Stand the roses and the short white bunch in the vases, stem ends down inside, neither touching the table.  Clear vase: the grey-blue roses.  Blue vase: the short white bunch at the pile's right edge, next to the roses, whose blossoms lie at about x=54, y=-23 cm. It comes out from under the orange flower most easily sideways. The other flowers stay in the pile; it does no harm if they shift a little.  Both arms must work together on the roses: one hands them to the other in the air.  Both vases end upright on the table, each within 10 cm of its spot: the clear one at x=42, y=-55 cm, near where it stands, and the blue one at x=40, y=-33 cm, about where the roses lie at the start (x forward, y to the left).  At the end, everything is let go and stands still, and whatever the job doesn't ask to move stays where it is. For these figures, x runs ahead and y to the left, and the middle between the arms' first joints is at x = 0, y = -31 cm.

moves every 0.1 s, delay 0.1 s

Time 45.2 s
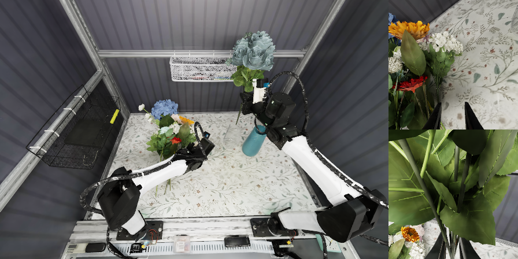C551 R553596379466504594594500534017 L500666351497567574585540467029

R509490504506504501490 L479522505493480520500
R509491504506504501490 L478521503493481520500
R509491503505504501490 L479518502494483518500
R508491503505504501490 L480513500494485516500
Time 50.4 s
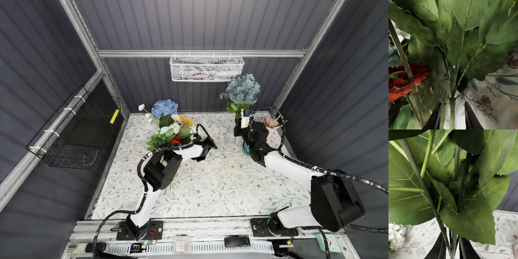C551 R557639380484516597599497517017 L479692363443563553570571492029

R498503499503501503490 L492509503499501503500
R498505498502500503490 L491510503499501503500
R497506498 L490510502498501504500
R497505499501500503490 L491509502498501504500
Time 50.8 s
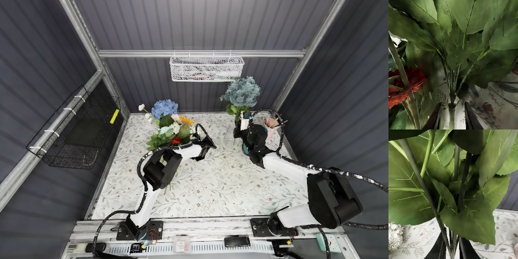C551 R557642380485514598599497516017 L478693365443563553571570492029

R497504499502500503490 L492508502498501504500
R496505499501500503490 L492508501498501504500
R496505499 L491509501498500504500
R496501499501499503490 L492508499498500503500
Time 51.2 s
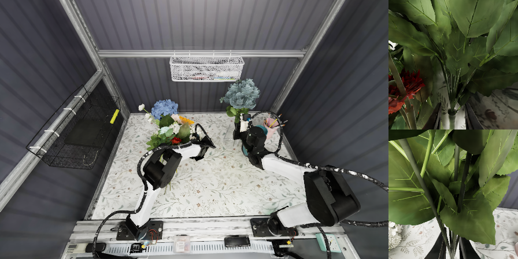C551 R557645380485514598599497515017 L478694366443563554570571492029

R497498499501499503490 L493507499498500503500
R497498499 L494507498498501503500
R497498499 L494507497498501503500
R497498499 L494507497497500503500
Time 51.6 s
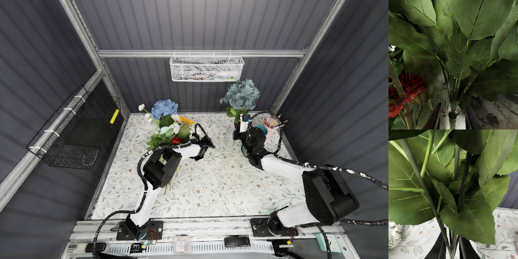C551 R557645380485514598599497515017 L477694367443562554570571492029

R496498499 L494507496497500503500
R496498499 L495507496497500503500
R497498499 L495507496497500502500
R497498499 L495507496497500503500
R497498499 L495507496497500503500
R496498499 L495507496497500503500
R496498499 L495507496497500502500
R497498499 L495507496497500502500
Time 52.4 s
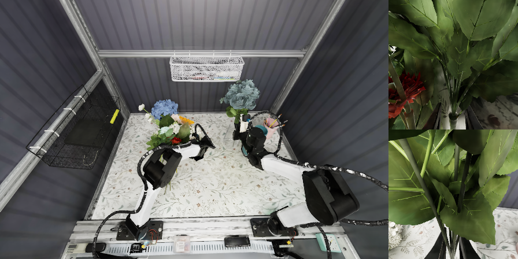C551 R557645380485514598599498515017 L477694367443561555570571493029

R497498499 L495507496497500502500
R497498499 L495507496497500502500
R497498499 L495507496497500502500
R497498499 L495507496497500502500
R497498499 L496506496497500502500
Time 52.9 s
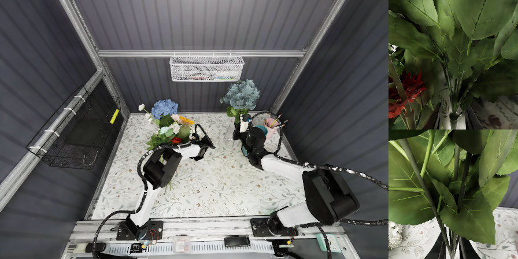C551 R557645380485513598599498515017 L477694367442561555569572493029

R497498500 L497506496497500501500
R498499500 L497506497497500501500
L498506497496500500500
L498506497496500500500
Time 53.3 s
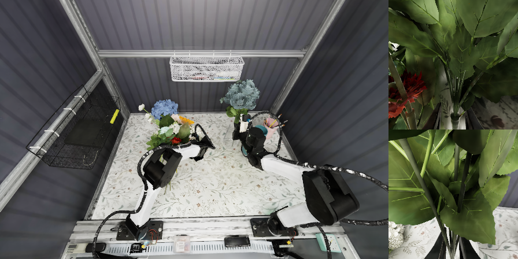C551 R557645379485513598599499515017 L476694367442560555568573493029

L498506497497500500500
L498506497497500500500
L498507497497500500500
R500500500500500500534 L498507497497500500471
R500500500500500500534 L498506497497500500471
R500500500500500500527 L500503498498500500489
R500502500 L501502499498500498493
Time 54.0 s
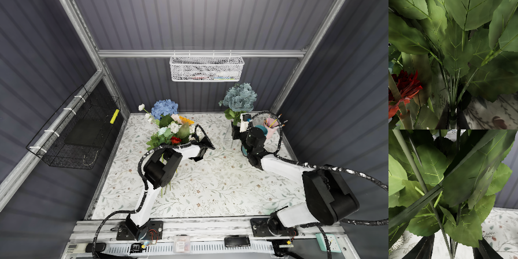C551 R557644380485512598599500515049 L476695366441560554567574491008

R500504500 L501502499499500498493
R500504500 L501502499499500498493
R500504500 L501503499
R500504500 L515498499
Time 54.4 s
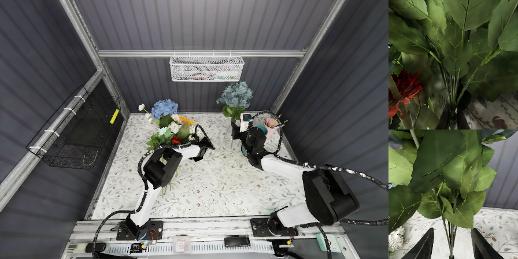C551 R557644380485511598599500515050 L475695366441560554566574491008

R500504500 L528494499
R500503485 L538489497499500495493
R500503470 L545485494501501493493
R501501459 L544481491502502491493
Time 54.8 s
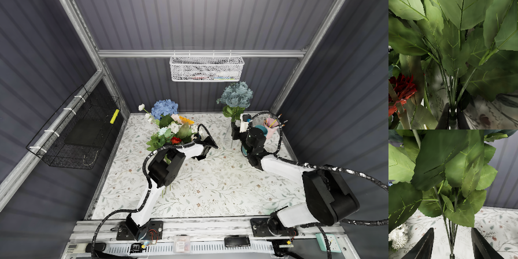C551 R556645378484512598599500516050 L481695367440561553566574489008

R503493457 L543476488503502489493
R506492459 L541472487504502487493
R507499459499503499500 L543469487504503485493
R507505471498503498500 L534470491505502487493
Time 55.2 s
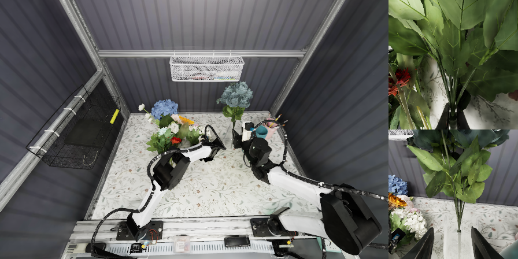C551 R555642364481510598598500519050 L492693362446565554570570485008

R509507470497503498500 L532461493507503485493
R510508467496504498500 L530452494510504482493
R511508460496503498500 L531444494511505480493
R521506463496505498500 L526441495515507479493
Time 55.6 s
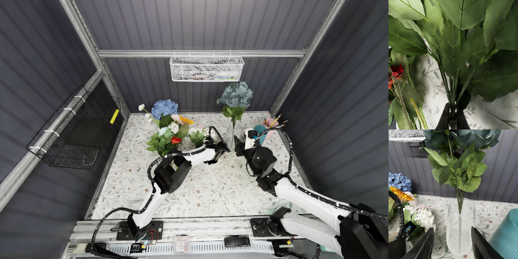C551 R555641351481509598598500519050 L499689357455570556575564482008

R533510469494507498500 L523443497517508479493
R536516474492508497500 L518450498516509481493
R540521482490508496500 L517449502517509481493
R545525490488508496500 L518446504518509480493
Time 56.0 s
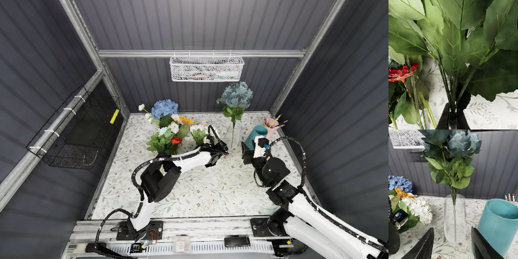C551 R563638342485507599599502515050 L500682354465569563580557481008

R545526494487507496500 L518444504518510479493
R541526494487504497500 L518441504519510479493
R537525493488502498500 L518440504520511478493
R534523494489500498500 L517441504519510479493
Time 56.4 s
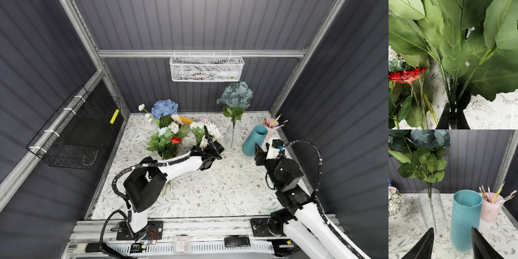C551 R580641341498513599600502502050 L500674353478566572584550480008

R518519495491498499500 L517436503521512477493
R502517496492495498500 L516430502523513475493
R492512496495494498500 L514425501524514474493
R494509497496496498500 L514420502525515473493
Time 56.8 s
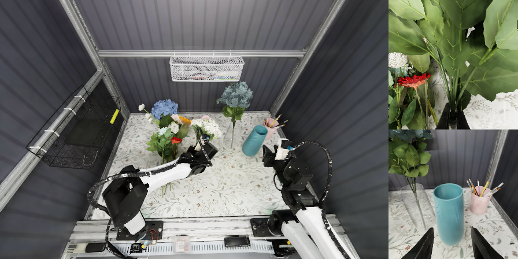C551 R588644340501518598600503499050 L499666351494559581588542476008

R497507497497497498500 L513418504526515472493
R498507497497498498500 L510419504526515472493
R498506497497498498500 L507419503526516472493
R499506497498499498500 L506417503526516472493
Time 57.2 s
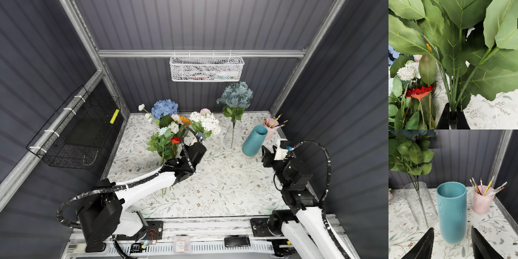C551 R587644340499519598600503501050 L498653350516544589591528470008

R500505497498499498500 L508427502522513477493
R500505498498499498500 L508425501523514477493
R500506498498499498500 L506424499524515476493
R500506498498499498500 L499420497526516475493
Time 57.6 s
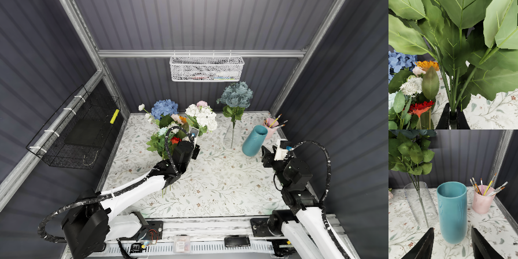C551 R587644340498519598600503501050 L497644352528531591592520465008

R500506498498499498500 L502425496523513478493
R500506498498499498500 L503420493525514478493
R501505498498499498500 L503421492525515478493
R501506498498500498500 L499423491525515479493
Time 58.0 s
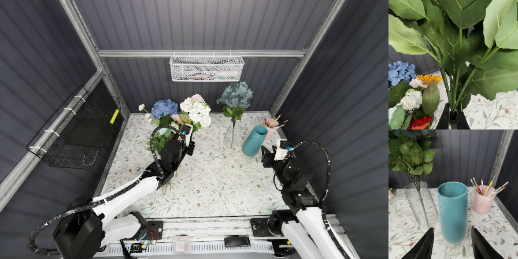C551 R587644340498519598600503502050 L495635354539516591591511459008

R500506498498500497500 L498424490524514480493
R500506498498500497500 L503432487521512483493
R501505498498500498500 L503436485520511484493
R501505498498500498500 L502440485519510485493
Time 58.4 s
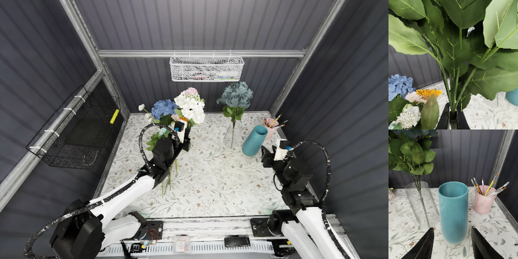C551 R587644340497519598600503502050 L494627355547503588588506453008

R501506498498500498500 L499441486518509485493
R502506498498500498500 L498442485518508486493
R502505498498500498500 L499444485517508487493
R502506498498500498500 L499445484517508487493
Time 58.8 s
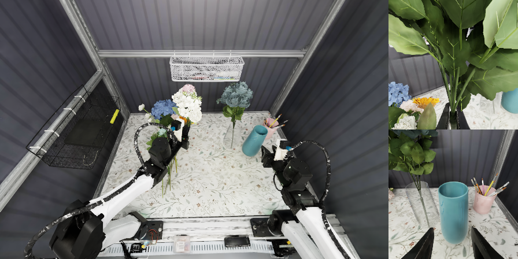C551 R587644340497519598600503502050 L493623355550495586586503450008

R501506498498500498500 L498446485517508488493
R501506498498500498500 L498448485516507489493
R501506498498500498500 L499453484515506490493
R502505498498500498500 L501457484513505491493
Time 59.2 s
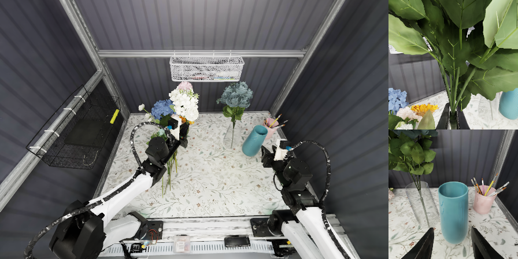C551 R587644340497519598600503502050 L492619355552489584585501447008

R502505498498500498500 L501459485513505492493
R502506498498500498500 L500460485512504493493
R501506498498500498500 L500460485512504493493
R501506498498500498500 L500461486512504493493
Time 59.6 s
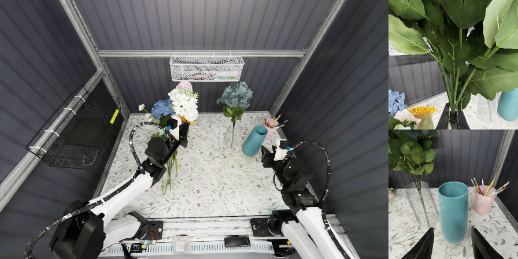C551 R587644340497519598600503502050 L493618355553488584584500446008

R501505498498500498500 L500461486512504493493
R502505498498500498500 L500461486512504493493
R502506498498500498500 L500461486512504493493
R502506498498500498500 L500461486512504493493
R501505498498500498500 L499464487511503494493
R501506498498500498500 L498466488510502494493
R501506498498500498500 L498467488510502494493
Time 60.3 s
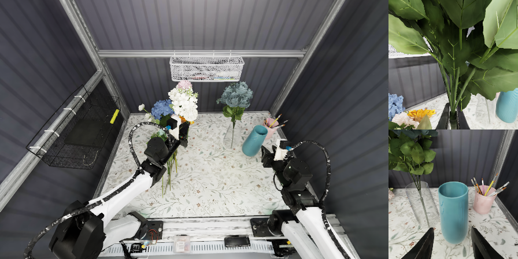C551 R587644340497519598600503502050 L493617354554485583584500445008

R502506498498500498500 L498468489509502495493
R502506498498500498500 L498468489509502495493
R502506498498500498500 L498469489509502495493
R501506498498500498500 L499469489509502495493
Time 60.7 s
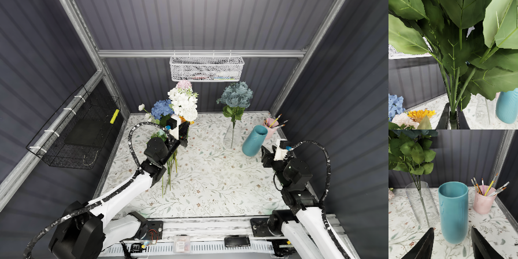C551 R587644340497519598600503502050 L493616354554485583584500445008

R501505498498500498500 L499470489509502495493
R500505498498500498500 L499470489509502495493
R501504498 L499470489509502495493
R502505498 L499470490509502495493
R502504498 L499470489509502495493
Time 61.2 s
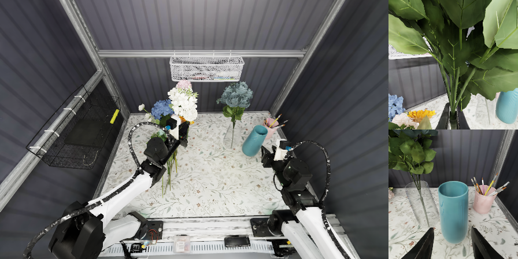C551 R587645340497519598600503502050 L493616354554484582583500445008

R502504498 L499472490508502495493
R502504498 L499476492507502496493
R502504498 L500478493506502497493
R502504498 L500479493506502497493
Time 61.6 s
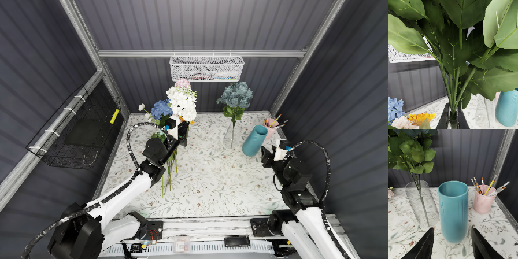C551 R587645340497519598600503502050 L493614353555482582583500445008

R502504498 L500479493506501497493
R502504498 L500479493506501497493
R501506513498500498540 L499479493506501497493
R500509527498500498540 L499479494506501497493
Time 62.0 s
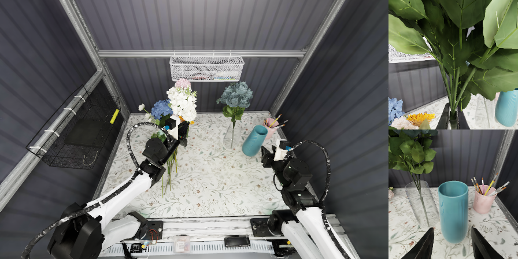C551 R587645340497520598600502502060 L493614353555482582583500444008

R499509540499500498525 L499479493506501497493
R498500545503500499505 L500479493506501497493
R499480533509500499500 L499479493506501497493
R500468532513500500500 L499479493506501497493
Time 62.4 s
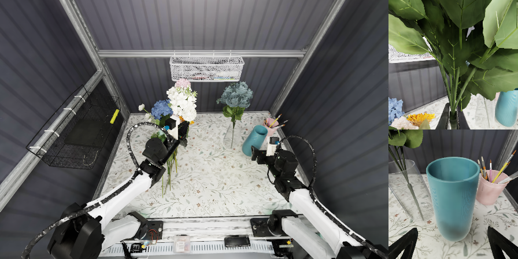C551 R586659351498535594600501502093 L493614353555482582583500444008

R501466531514500500500 L499479493506501497493
R500476533511500500500 L500479494506501497493
R500482523508500500500 L500480494506501497493
R499481519508500500500 L500481494506501497493
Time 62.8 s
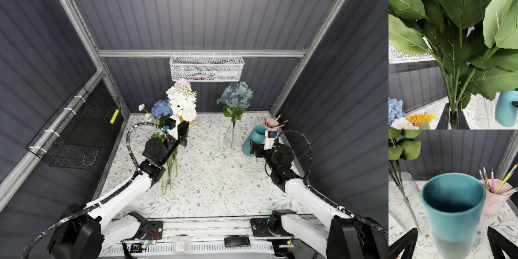C551 R586657358498529596600502502093 L493613353555481582583500444008

R500478519508500500500 L500482495505501497493
R500481520507500499500 L500483495505501497493
R500484518506500499500 L500484495504501497493
R500485516506500499500 L500484495504501498493
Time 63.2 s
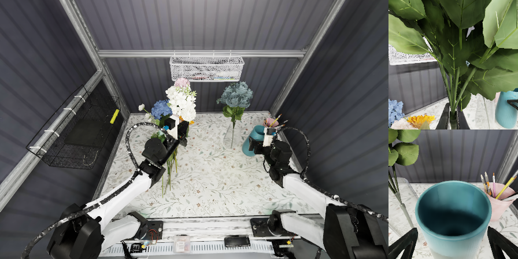C551 R586656362498527596600501502093 L493612353555480581583500444008

R501485515505500500500 L500485495504501498493
R501485515505500500500 L500485496504501498493
R501486515505500500500 L501486496504501498493
R500487512505500500500 L501486496504501498493
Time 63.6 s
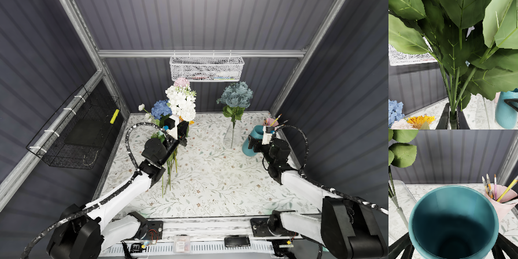C551 R586656365498527596600501502093 L492612353554480581583500444008

R500487509505500500500 L501486496504501498493
R500485507505500500500 L500486496504501498493
R500485507505500500500 L500486496504501498493
R500486506504500500500 L500487496504501498493
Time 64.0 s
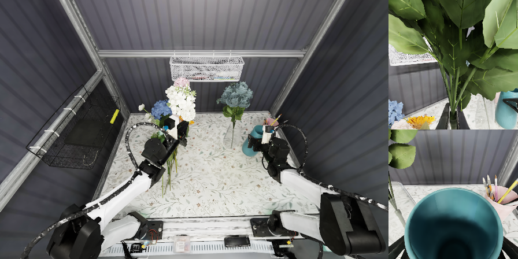C551 R586656366498526596600501502093 L492612353554479581583500444008

R501486506504500500500 L501487496503501498493
R501486506504500500500 L501487496503501498493
R501486506504500500500 L500488497503501498493
R500487506504500500500 L500488497503501498493
R500487506504500500500 L500488497503501498493
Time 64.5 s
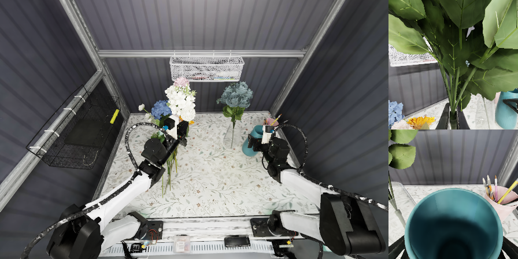C551 R586655366498526597600501502093 L492611353554479581583500444008

R500489505504500500500 L501488497503501498493
R501491504503500500500 L501488497503501498493
R501492504 L501488497503501498493
R500493504 L500488497503501498493
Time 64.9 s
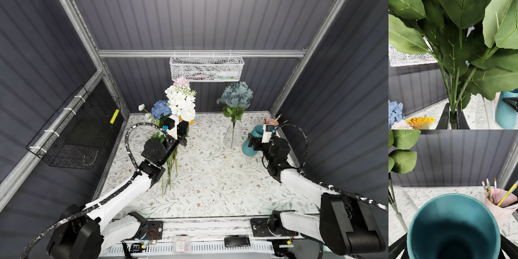C551 R586654366498525597600501502094 L492611352554479581583500444008

R500493504 L500488497503501498493
R500493504 L500489497503501499493
R500493504 L501489497503501499493
R500493504 L501489497503501499493
R500493504 L500490497
R500493504 L500490498
R500493504 L500490498
R500493504 L500490498
R500493504 L500490498
R499493504 L500490498
R500493504 L500490498
R500493503 L500491498
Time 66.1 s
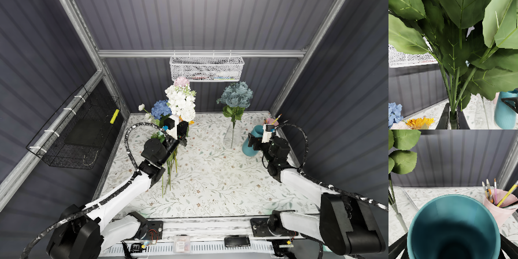C551 R586654367498524597600501502094 L493611352555478581583500444008

R500495503 L500491498
R500495503 L500491498
R500495503502500500460 L500491498
R500495503502500499460 L500491498
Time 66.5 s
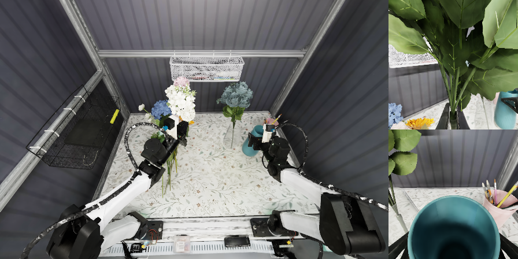C551 R586654367498524597600501502085 L493611352555478580583500444008

R499495503501499500460 L500492498
R500495502501500500460 L500492499
R500495502501500499460 L500493499
R499471503506500499490 L500494499
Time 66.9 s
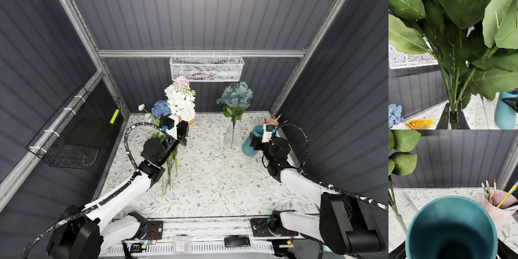C551 R586654367498524597600501502077 L493610352555477580583500444008

R500448503510500499490 L500495499
R501425501515500498490 L500495499
R501427500516500499490 L500495499
R500406501523500499490 L500496499
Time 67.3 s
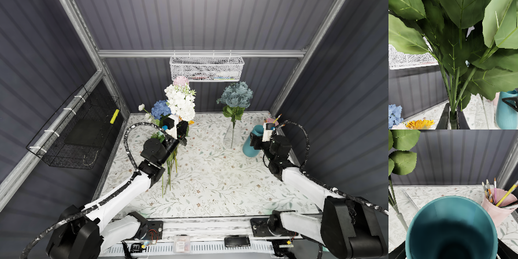C551 R586652366498528596600501502077 L493609352555477580582500443008

R500414503523500499490 L500497500
R500423503522500499490
R494431489521498500490
R489437474520495501490
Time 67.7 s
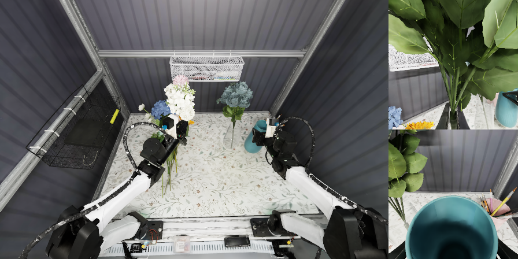C551 R586643366498524597600500502077 L493608352555476580582501443008

R484436464521493501490
R476443462520491501490
R470454464517490502490
R466465467513490502490
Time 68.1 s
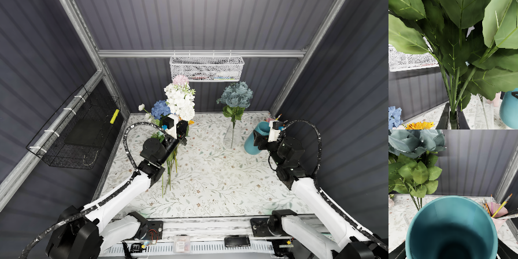C551 R581635356491518598600500509077 L493608352555476580582501443008

R477470476512494502490
R476468482512496502490
R473465486513497503490
R466462485514496504490
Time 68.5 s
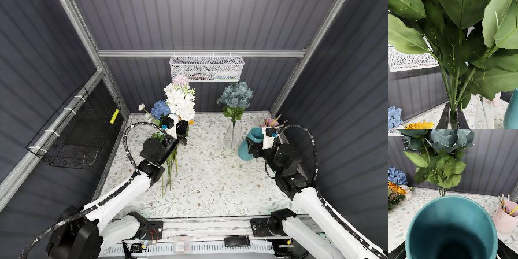C551 R569637349480520596598499521077 L493608352555476580582501443008

R476459488515498506490
R478458494516499507490
R476457499515500508490
R469457502515499508490
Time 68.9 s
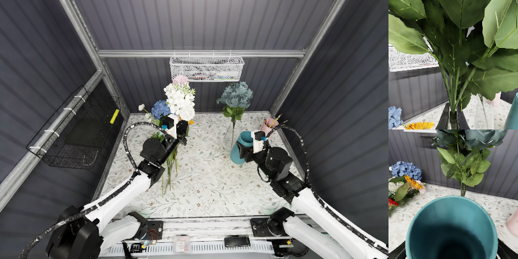C551 R557639344472522593596496529077 L493608352555476580582501443008

R473454503516499510490
R473445510518499512490
R473436516520500515490
R480432517520501516490
